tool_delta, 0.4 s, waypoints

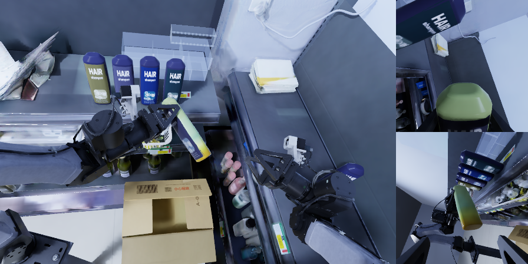R 242 473 264, -82 -2 57, 16 95 27, 85. L 22 469 370, 74 -1 67, 22 -94 -25, 55. Camera 698, 16 82 55, 98 -20 0

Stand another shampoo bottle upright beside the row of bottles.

R523546415474529469499 L580489427523532548459
